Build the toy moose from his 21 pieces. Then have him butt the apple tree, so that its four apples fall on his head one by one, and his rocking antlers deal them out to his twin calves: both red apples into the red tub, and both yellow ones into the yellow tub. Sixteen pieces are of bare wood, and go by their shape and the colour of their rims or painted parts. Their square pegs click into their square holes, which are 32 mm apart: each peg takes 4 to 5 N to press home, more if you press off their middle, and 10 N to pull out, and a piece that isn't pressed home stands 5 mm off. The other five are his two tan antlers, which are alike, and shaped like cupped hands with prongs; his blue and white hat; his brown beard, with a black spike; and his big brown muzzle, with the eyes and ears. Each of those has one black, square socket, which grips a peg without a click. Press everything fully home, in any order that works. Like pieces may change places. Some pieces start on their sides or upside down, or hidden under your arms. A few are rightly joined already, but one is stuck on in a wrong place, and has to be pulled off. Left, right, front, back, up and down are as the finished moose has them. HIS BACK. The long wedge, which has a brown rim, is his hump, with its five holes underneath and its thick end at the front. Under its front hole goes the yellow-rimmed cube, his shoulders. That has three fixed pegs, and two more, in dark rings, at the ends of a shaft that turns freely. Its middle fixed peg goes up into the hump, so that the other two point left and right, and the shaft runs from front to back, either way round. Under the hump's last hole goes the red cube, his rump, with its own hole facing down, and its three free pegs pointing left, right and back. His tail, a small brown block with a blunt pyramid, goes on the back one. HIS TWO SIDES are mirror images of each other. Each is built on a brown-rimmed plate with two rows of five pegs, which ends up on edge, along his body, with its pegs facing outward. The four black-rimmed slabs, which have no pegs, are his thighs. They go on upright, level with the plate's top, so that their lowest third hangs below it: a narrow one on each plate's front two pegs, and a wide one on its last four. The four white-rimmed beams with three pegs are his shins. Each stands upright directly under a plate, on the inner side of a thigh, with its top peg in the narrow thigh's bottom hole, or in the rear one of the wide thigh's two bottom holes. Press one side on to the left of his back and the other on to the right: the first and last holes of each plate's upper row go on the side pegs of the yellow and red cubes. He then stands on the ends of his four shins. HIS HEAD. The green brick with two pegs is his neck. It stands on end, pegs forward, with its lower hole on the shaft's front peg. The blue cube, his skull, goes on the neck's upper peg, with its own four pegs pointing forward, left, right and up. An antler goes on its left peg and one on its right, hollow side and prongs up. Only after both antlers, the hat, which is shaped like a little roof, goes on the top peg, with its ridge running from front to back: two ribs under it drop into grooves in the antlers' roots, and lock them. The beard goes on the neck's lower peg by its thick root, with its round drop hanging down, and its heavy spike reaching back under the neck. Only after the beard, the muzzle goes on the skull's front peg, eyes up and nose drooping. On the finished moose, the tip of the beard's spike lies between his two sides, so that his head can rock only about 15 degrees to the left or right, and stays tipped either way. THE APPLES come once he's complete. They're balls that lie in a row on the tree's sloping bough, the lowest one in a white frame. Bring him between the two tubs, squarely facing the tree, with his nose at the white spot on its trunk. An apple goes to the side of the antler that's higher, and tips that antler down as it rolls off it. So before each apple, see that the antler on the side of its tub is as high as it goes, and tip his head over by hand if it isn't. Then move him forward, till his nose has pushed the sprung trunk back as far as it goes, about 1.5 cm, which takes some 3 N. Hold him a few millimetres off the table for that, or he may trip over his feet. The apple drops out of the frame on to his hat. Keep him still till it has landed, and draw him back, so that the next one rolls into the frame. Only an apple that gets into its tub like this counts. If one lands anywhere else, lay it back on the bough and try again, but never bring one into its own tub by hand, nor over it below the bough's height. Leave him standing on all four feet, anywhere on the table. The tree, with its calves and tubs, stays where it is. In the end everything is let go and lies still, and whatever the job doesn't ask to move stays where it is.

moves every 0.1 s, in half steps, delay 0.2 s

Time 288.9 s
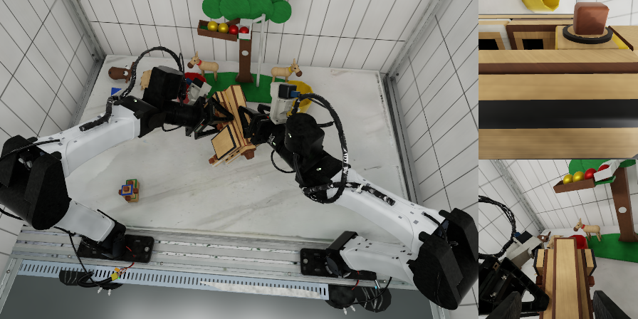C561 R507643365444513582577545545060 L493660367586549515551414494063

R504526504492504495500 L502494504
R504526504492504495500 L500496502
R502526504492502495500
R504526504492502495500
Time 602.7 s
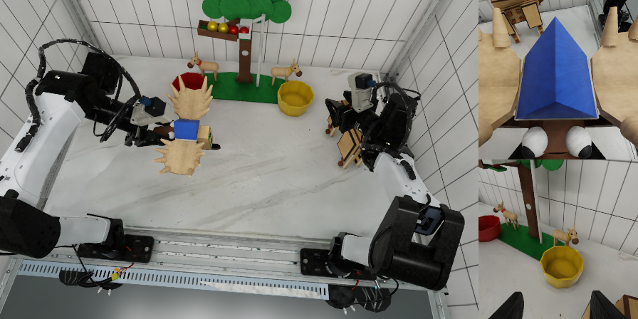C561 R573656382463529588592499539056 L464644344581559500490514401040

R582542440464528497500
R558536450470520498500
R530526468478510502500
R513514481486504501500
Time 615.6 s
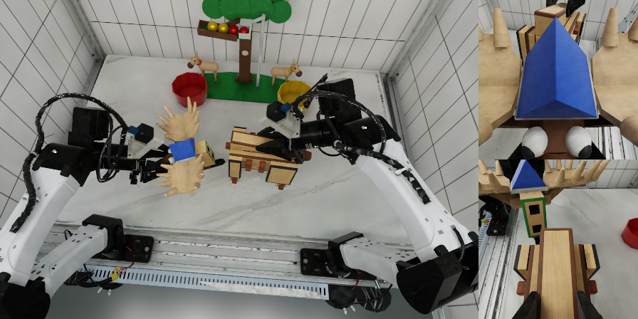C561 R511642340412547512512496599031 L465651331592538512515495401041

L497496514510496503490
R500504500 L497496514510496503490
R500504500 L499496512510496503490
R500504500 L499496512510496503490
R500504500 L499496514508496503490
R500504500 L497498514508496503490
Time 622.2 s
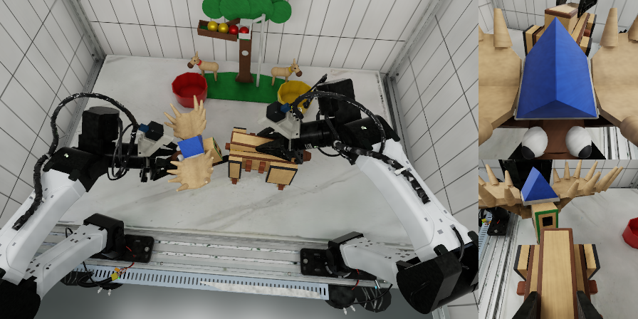C561 R511642339412547512512497599031 L470654335592538513517493402041

L503480512514500499490
L501480510514500499490
L501480510514500499490
L501480510512500499490
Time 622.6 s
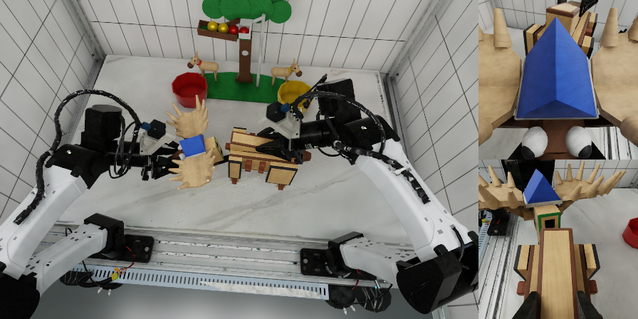C561 R511642339412547512512497599031 L470654335592538513517493402041

L501480510512500499490
L501480510512500499490
L501480510512500499490
L501480510510498499490
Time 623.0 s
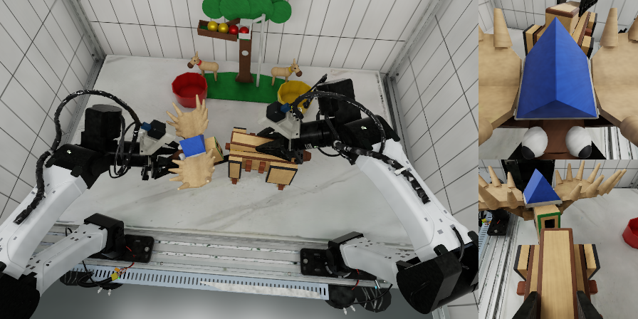C561 R511642339412547512512497599031 L470654335592538513517494402041

L501480510510498499490
L501480510510498499490
L501480510510498499490
L501480510510498499490
L501480510510498499490
L501482508508500497490
L500490504506500498490
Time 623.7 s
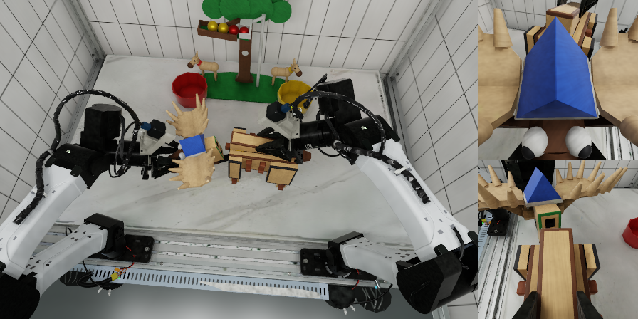C561 R511642339412547512512497599031 L470652336592538514517497402041

L500496502
hold
hold
hold
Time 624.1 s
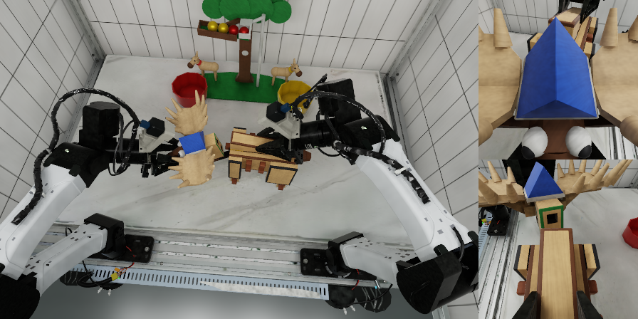C561 R511642339412547512512497599031 L470652337592537515517498401041

hold
hold
hold
hold
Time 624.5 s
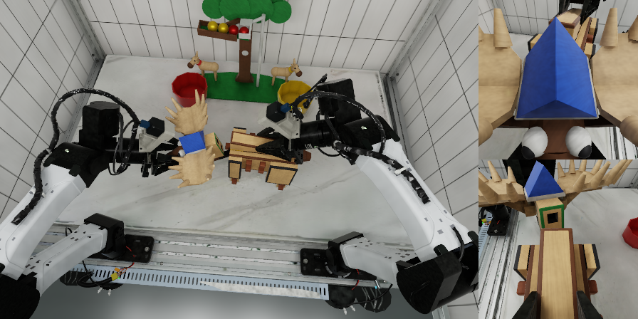C561 R511642339412547512512497599031 L470651337592537515517499401041

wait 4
L500504500
hold
hold
L502504498
L502504498
hold
L500504500
L500504500
L500504498
L500504498
L500504498
L500504498
L500504498
L500504498
L500504498
L502504498
L500504498
L500504498
L500504498
L500504498
L500504498
L502504498
L500504498
L500504498
L498504498
L500504498
L500504498
L500504498
L500504498
L500504498
L500504498
L500504498
L500504498
L500504500
hold
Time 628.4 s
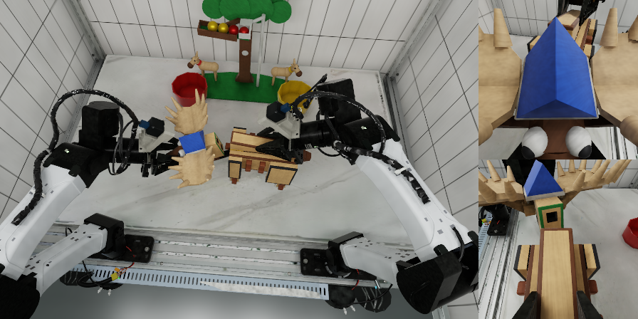C561 R511642339412547512512497599031 L470651337592536515516499401041

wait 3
L502500500500502500490
L506500502500504500490
L510500503500506502490
L512496503502508502490
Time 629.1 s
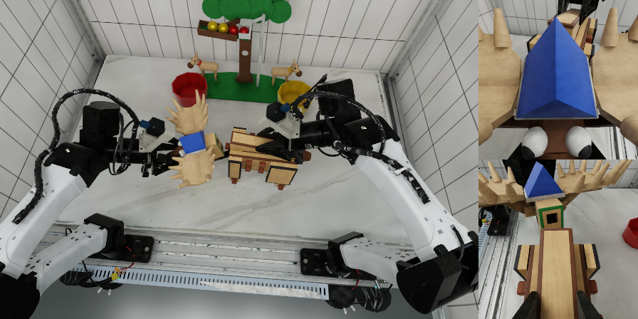C561 R511642339412547512512497599031 L471652337592537514516498401041

L512490503504506502490
L512482501506506500490
L508478501508504497490
L506476504508502497490
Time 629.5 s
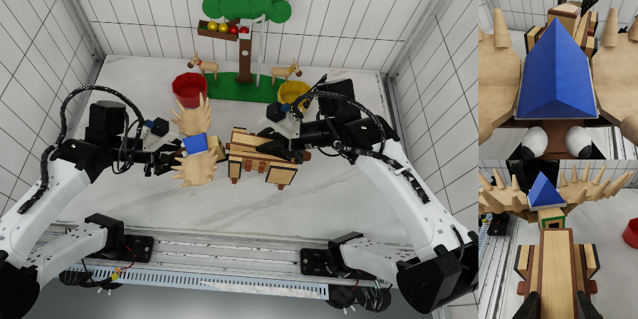C561 R511642339412547512512497599031 L472654337592538511513496401041

L504476504508502497490
L504476506508502497490
L504476504508502497490
L504476504508502497490
L504474504508502497490
L504474504508502497490
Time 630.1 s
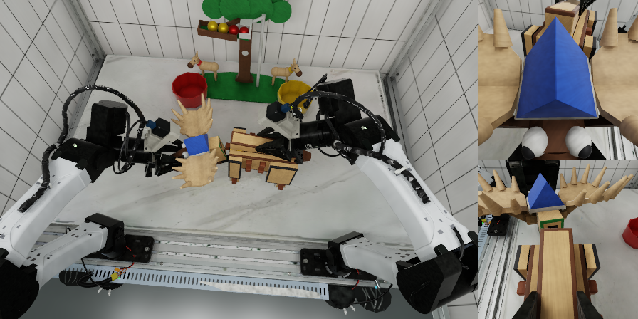C561 R511642339412547512512497599031 L472654337592538511513497401041

L504472506508500497490
L505470508508500497490
L505468510506500498490
L505468512506500498490
L505470510506500498490
L505472508
L505472508
L503470510
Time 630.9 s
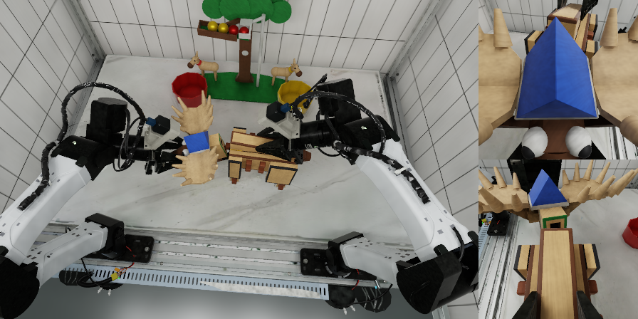C561 R511642339412547512512497599031 L472653338592538511513497401041

L503472508
L502474506
L502476504506500498490
L504476504506500498490
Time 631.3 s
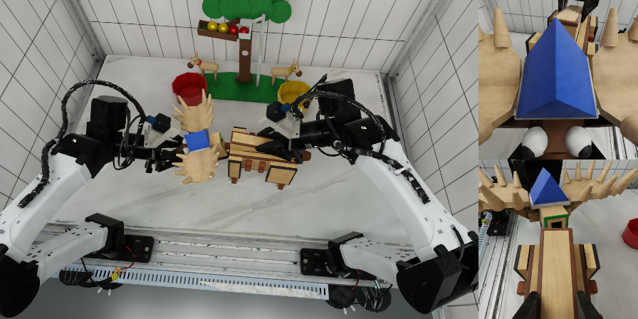C561 R511642340412547512512497599031 L472652338592538510513497401041

L502476504506500498490
L502476504506500498490
L502476504506500498490
L502476504506500498490
L502478502506500498490
L502484500506500498490
L502486500
L502486500
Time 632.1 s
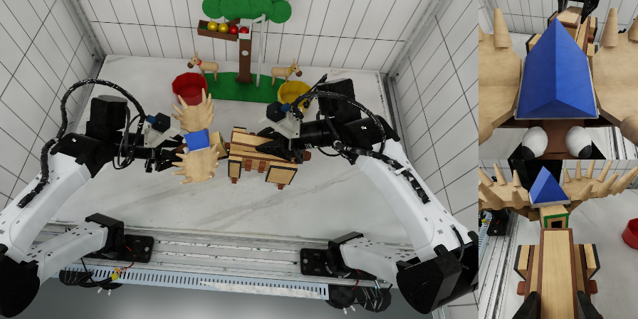C561 R511642340412547512512497599031 L472652338592538511513497401041

L502486500
L502486500
L500486502
L500488502
L500488502
L502488502
L502488502
L502488502
L502488502
L500488502
L500488502
L500490502
L502490502
L502490502
L500490502
L500490502
R500504498496500500490 L500484504
R500506494 L502478506508500497490
R500506494 L502478506508500497490
R500506496 L502478506506500498490
R500506496 L502480506506500498490
R500506496 L502482506506500498490
R500506496 L502484506
R500506496 L502482506
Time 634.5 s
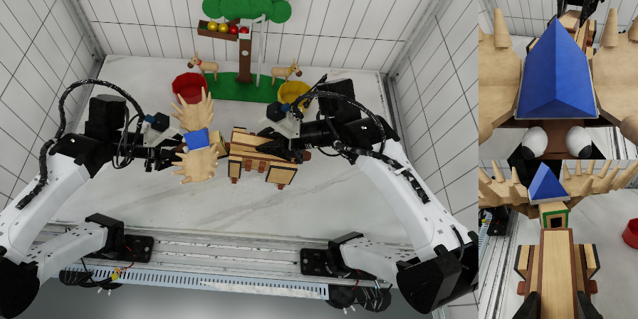C561 R511642340412547512512497599031 L473651338592537511512498401041

R500506496 L502482506
R500506496 L502482506
R500506496 L502482506
R500506496 L502482506506500498490
R499508490494498498490 L505480508510500497490
R499512486490496497490 L505480508514502497490
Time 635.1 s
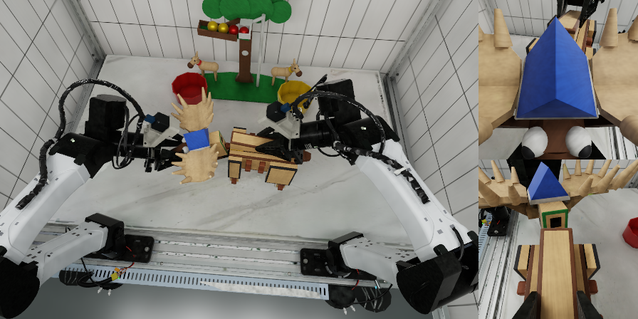C561 R511642340412546512512497599031 L472651338592538511512498401041

R497512486490496497490 L506478506510512501490
R497512486490494499490 L508476503506520506490
R497512486492494499490 L507478516509522519490
R495512484492494499490 L502484522514522529490
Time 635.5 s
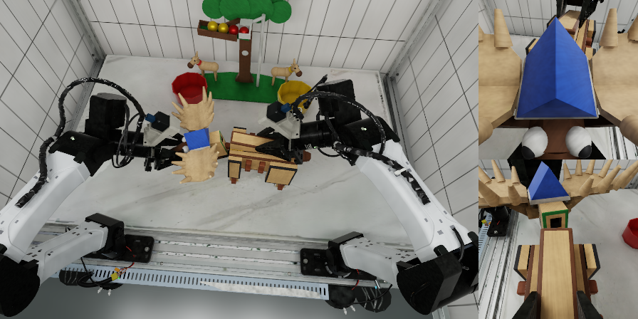C561 R511642340412546512513497599031 L473650340591541507508498400041

R495512482490494499490 L501482520516526533490
R493512482490494499490 L501482516517528535490
R493508482492492499490 L507478516514528531490
R493506484494494500490 L511474513514528525490
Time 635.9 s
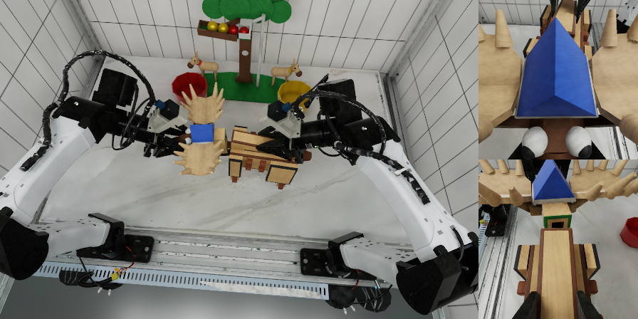C561 R512642340412546513513497599031 L474647343585553498497501400040

R487492487500490504490 L516478497507520512490
R481478489505488510490 L521480480502512496490
R473470486509482513490 L528476472501512484490
R467460482511478517490 L536468469500516476490
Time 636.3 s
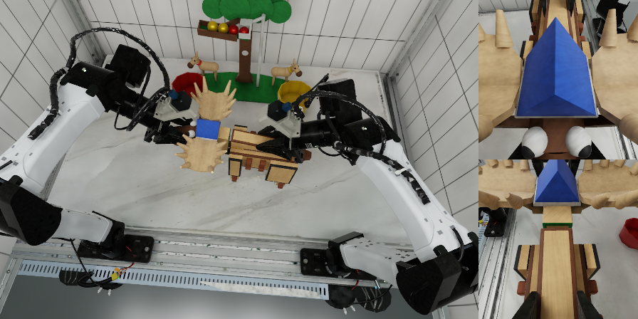C561 R511642340412546513513497599031 L475644344577563492487503401040

R463454483513476517490 L538462471500516476490
R461448483515476517490 L544456471498518476490
R461448483515472519490 L544458473498522472490
R461448485518468523490 L544458475498526466490
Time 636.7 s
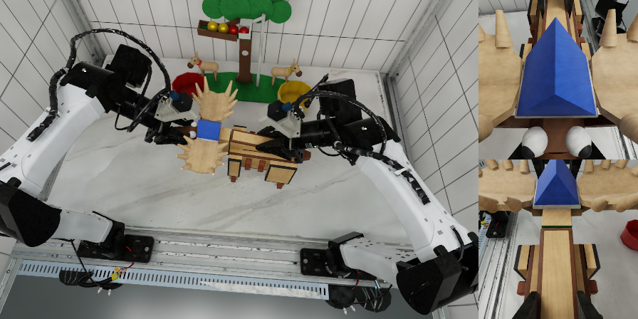C561 R511642340412545512512497599031 L476644344577563492486504401040

R460450481518470525490 L542462471497524462490
R462452479516472527490 L540464467495520460490
R460448477516476525490 L541460463495516462490
R458446477516478523490 L543456461496514466490
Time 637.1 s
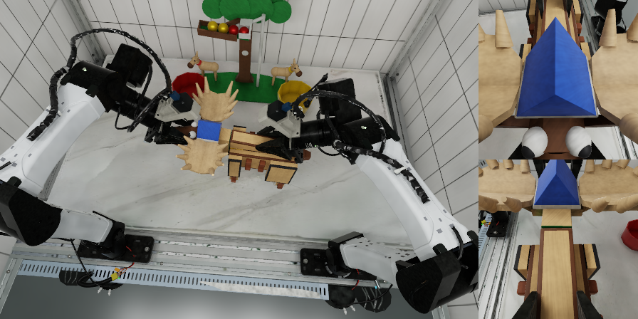C561 R511642340412546512512497599031 L476644344577563491485505401040

R458440479518476525490 L544450465496518466490
R458442481518472523490 L546454473496524466490
R471464490513480515490 L533474484496516478490
R480478495509486507490 L521486490495510486490
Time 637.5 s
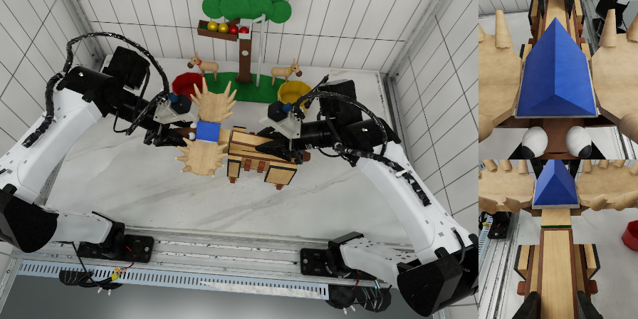C561 R511641339411545512512497599031 L475643343578563493487505401040

R482478497509488507490 L519486491495508488490
R490488499504492504490 L510494493496506494490
R496496502502496500490 L502502498496502498490
R500502502500498496490 L496506498496500502490
